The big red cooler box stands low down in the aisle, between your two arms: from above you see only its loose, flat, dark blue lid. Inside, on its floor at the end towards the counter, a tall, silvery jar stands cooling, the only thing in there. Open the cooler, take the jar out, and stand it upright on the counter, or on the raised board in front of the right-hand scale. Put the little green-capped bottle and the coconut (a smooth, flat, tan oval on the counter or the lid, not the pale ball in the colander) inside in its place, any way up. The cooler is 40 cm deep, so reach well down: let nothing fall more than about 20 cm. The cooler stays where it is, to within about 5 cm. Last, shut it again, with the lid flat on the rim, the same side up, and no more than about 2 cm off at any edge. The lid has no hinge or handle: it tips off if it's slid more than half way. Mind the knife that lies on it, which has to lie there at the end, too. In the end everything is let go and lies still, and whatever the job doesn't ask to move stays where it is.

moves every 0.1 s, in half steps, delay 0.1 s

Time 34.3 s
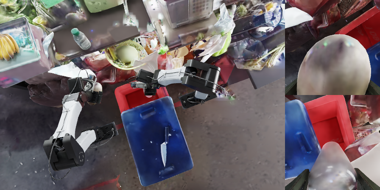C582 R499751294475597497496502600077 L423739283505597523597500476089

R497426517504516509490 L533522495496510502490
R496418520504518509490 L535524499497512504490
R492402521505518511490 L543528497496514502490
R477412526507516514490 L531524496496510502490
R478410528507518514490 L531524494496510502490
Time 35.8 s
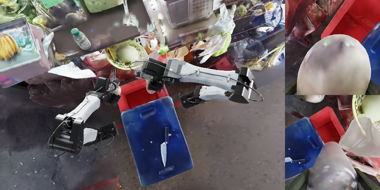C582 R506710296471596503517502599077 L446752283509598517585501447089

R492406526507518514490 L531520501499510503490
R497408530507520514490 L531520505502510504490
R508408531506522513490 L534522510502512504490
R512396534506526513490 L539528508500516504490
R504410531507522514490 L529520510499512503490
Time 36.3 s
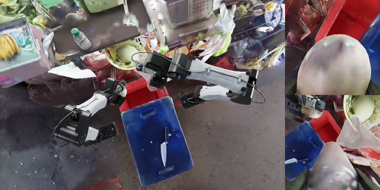C582 R509694298469595507527502596077 L453759281509599513578501437089

R512414539510526515490 L532516520504512503490
R526418545508530512490 L537518527507514501490
R534410552508534512490 L544526523504518500490
R521422543509526514490 L532520516503514501490
R527430547511528513490 L535530517503516501490
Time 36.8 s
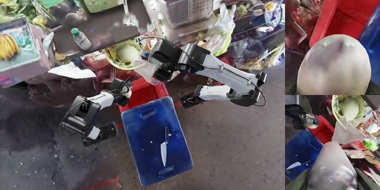C582 R513680305466593514541502591077 L459765282509599511572501431089

R538434553510530511490 L543540520503522501490
R534442548510528511490 L540536519503520501490
R537442553512530512490 L538544515503522501490
R546446560510532511490 L539554517503524501490
R554446567511536510490 L544566519500528500490
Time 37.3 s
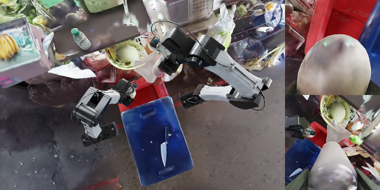C582 R521673313466592522557501582077 L466775284510599511564502423089

R555448569511536510490 L540572514500528500490
R557452568509534509490 L536576514500528500490
R559456567509532509490 L534576510499528498490
R555464569506530508490 L531578509499528498490
R553472568503528505490 L531578509499528498490
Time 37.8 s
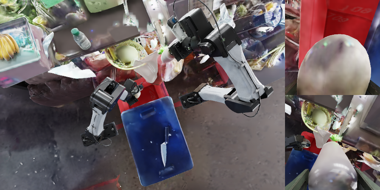C582 R533667327470589534577501564077 L472792287511599509552502414089

R549476570500526504490 L531578509498528496490
R547486571497526504490 L528578507498526496490
R548492572495524504490 L527580505498524496490
R547496571495524504490 L525580501499524498490
R546500573494524505490 L519582498499518498490
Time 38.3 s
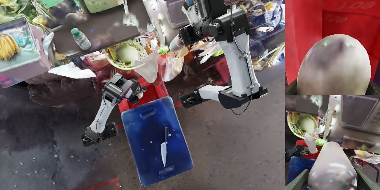C582 R545667341477590536589505546077 L476809290512599507540502408089

R546504573491524504490 L515584495499514498490
R546506573491522504490 L511582495499510498490
R545510571491522504490 L508582494499508498490
R546510573491522504490 L507584492499506498490
R546510573491524504490 L507584492
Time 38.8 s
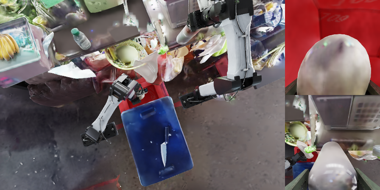C582 R555671355482593532595509529077 L477827290513599507536502407089

R539518563490520503490 L508584489
R531524552490518503490 L508584489
R525526543489516501490 L508582489
R516522532491512500490 L508582489502502499490
R511522523493508499490 L507582488
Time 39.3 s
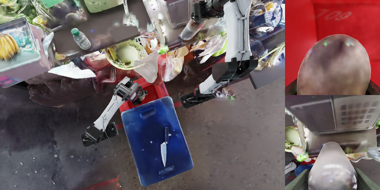C582 R560677365485596525598511519077 L477845289513599507535502406089

R508518516495506498490 L507578486
R508512512497506499490 L503554488
R508510512497506499490 L502544490
R508510512497506499490 L504540494
R508510512497506499490 L504540494
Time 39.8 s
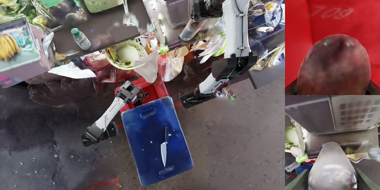C582 R560678365485596524598511518077 L478858288514599509534503406089

R508510512497506499490 L499536489
R508510512 L496532487497498504490
R509506509 L496526487
R508504507 L499522489
R506504508 L500520491
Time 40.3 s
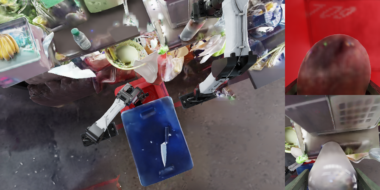C582 R561679365485596523598511516077 L479863288514599509535503406089

R505504506 L498516492
R504504505 L498516492
R504504503 L496518491
R502504504 L496514491
R502504504 L496508491
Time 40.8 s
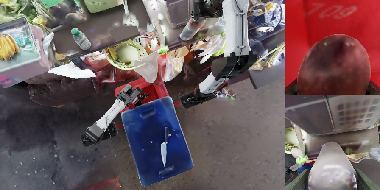C582 R561679366485596523598512515077 L479866287514599509535503406089

R501504502 L496506491
L499504494
L498504492
L498504492
L497504493
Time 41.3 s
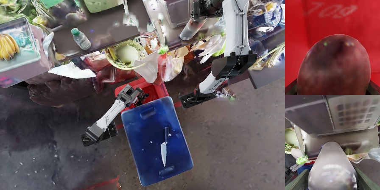C582 R561679366485596523598512515077 L479867287514599509535503406089

L496504495
hold
hold
hold
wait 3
R502502499499498498516 L500498500500498500514
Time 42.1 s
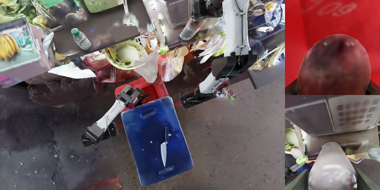C582 R561679366485596523598512515077 L478867286513599508535503406089

R502502499499498498516
R502502499499498498514
R498494496
R497490495
R497490495
